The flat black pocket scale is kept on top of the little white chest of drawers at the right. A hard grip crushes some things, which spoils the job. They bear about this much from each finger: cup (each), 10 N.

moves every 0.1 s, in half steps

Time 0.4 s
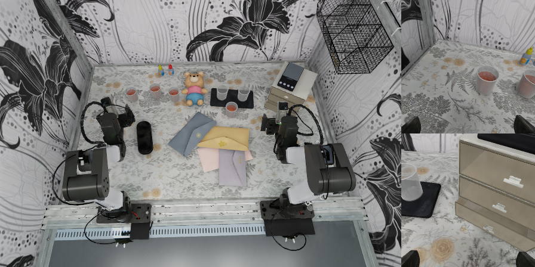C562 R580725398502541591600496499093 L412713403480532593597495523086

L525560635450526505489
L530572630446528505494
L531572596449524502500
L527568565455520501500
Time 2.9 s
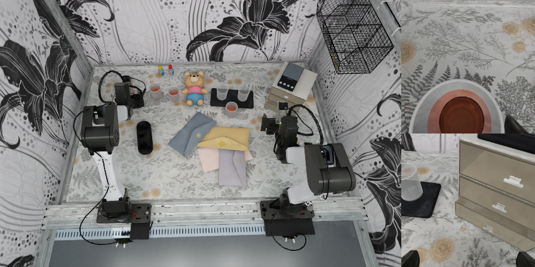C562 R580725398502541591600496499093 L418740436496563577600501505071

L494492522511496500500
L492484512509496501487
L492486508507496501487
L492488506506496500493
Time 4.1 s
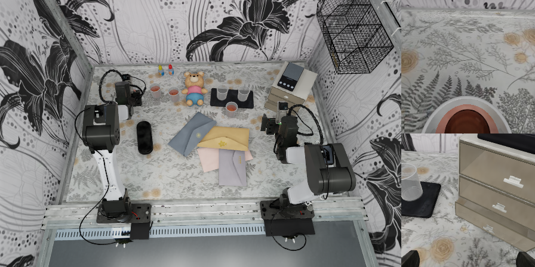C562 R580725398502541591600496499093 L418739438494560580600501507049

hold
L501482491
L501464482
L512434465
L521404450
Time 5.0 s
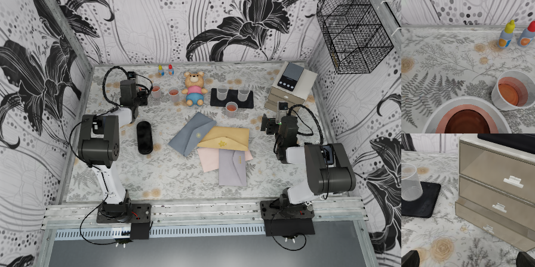C562 R580725398502541591600496499093 L432725428498558582600501502049

L653528424491510499500
L644520430496508500500
L621516442502504499500
L602514454504500500500
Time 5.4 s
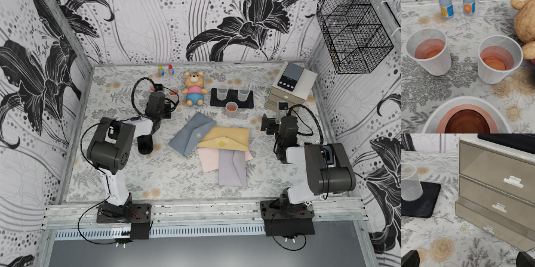C562 R580725398502541591600496499093 L458732417505562578600502492049

L566518471506496500500
L540528481506494500500
L511540491504494500500
L497552493501494502500
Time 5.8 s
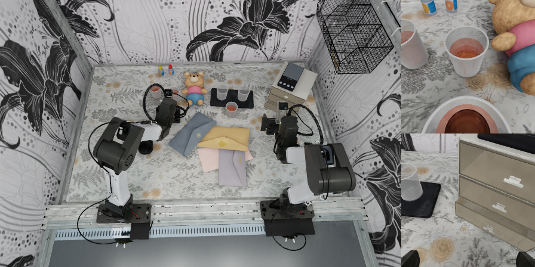C562 R580725398502541591600496499093 L466735414505559580600501493049

L495536493
L498516496
L503504497
L503504497
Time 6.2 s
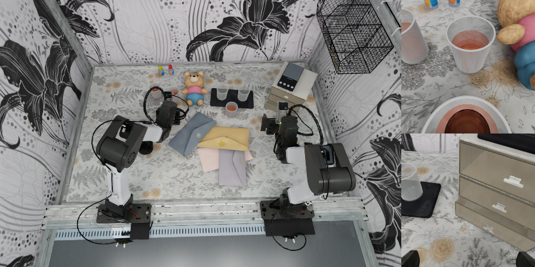C562 R580725398502541591600496499093 L465737414504559581600501494049

L502508495
L501510493
L501510493
L500510494
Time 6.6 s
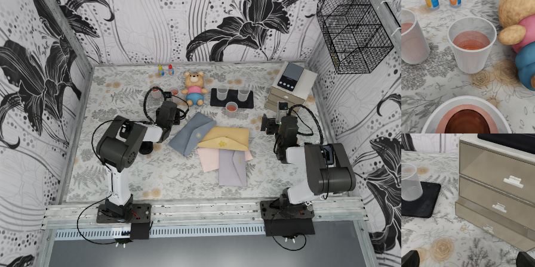C562 R580725398502541591600496499093 L465737414503558581600502495049

L500508496
L498506496
L499504498
hold
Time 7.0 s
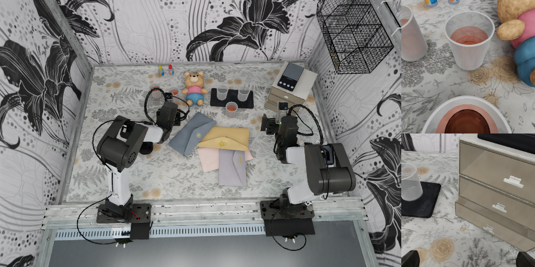C562 R580725398502541591600496499093 L466738414504559581600502494049

hold
hold
hold
R479494502498496501500 L500498500500500500527
R458486502498490501500 L500498500500500500527
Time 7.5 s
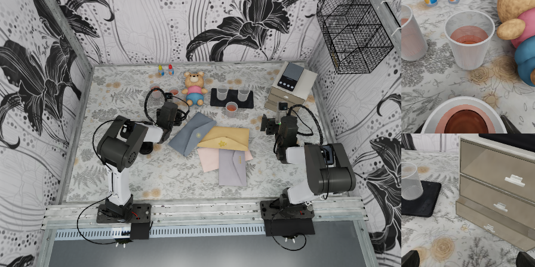C562 R579726398501542591600496500093 L466738414503559581600502494068

R414470505496482502495 L500500500500500500515
R384448513497476503495
R356432518498472505492 L500482494
R348436515494472507495 L498464486
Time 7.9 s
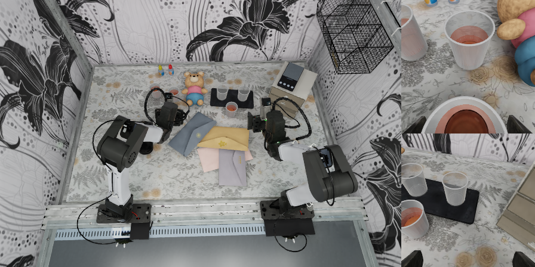C562 R558719400485543589598497518085 L466738413503559580600502494075

R342456509487472505493 L496426469
R340470505484470502500 L495390457
R338492506482470499495 L477382449502496499500
R336510507479468496500 L456400445498490501500
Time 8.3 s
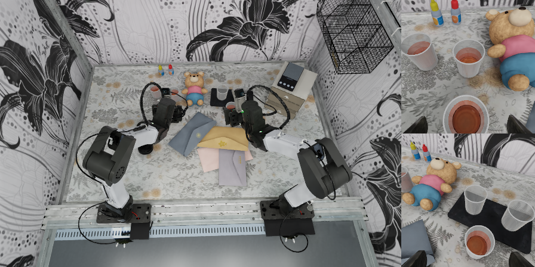C562 R529711401466546582592500538078 L465721409504556583600500494075

R336524505480466493500 L414446434491482504500
R332528507482464494500 L381476426486474503500
R329536506485462495500 L359500426486470503500
R327544504487460495500 L363510431491470504500
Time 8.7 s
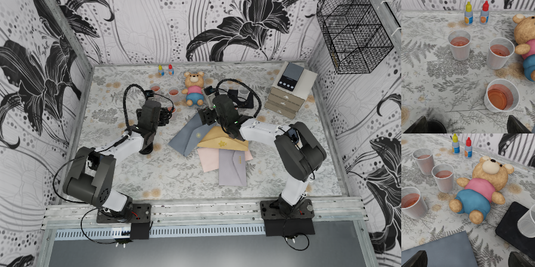C562 R502716404453553570583501555078 L449716399494558581600501507075

R338544502489462494500 L398520447494478502500
R348542500491462493500 L428526461496484502500
R383530499493470494500 L461514479498492501500
R410524498495476493500 L482498492
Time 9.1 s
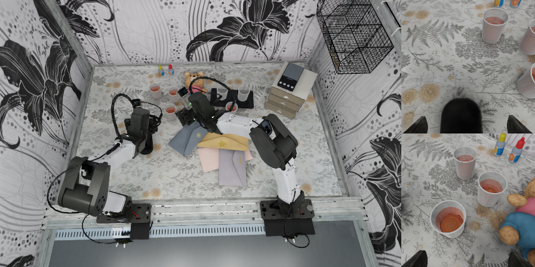C562 R479721405443557559573502569078 L438721392486562578599503515075

R453516496496484495500 L492482501506498500500
R477512497498490494500 L493480503506498500500
R490510496498494496500 L492482501506498498500
R491506499 L494482502506498498500
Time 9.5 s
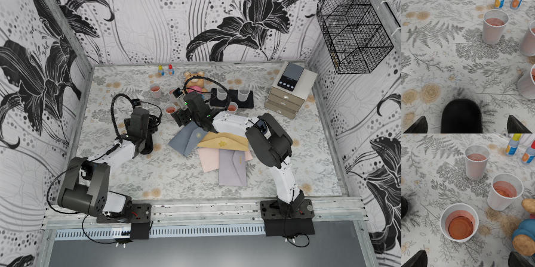C562 R476723404442559556570502572078 L438721392486561578599503515075

R491504499 L494484500
R489502500 L496492502
R492502501
R494504500
